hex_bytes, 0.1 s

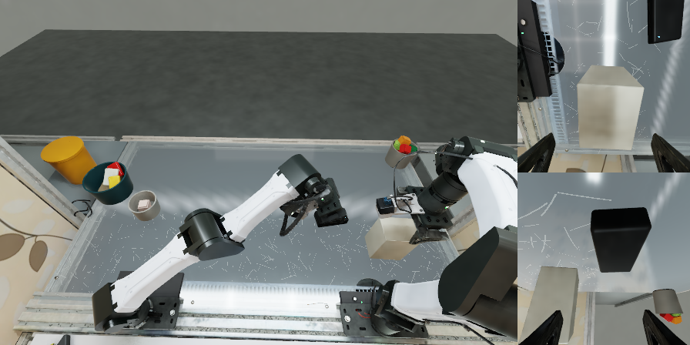R 231 614 385, 58 81 6, -10 0 99, 76. L 377 547 298, -9 100 0, 1 0 100, 94. Camera 715, 0 76 65, 100 0 0

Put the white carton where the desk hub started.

8008008008078037F4320800800800800800800000
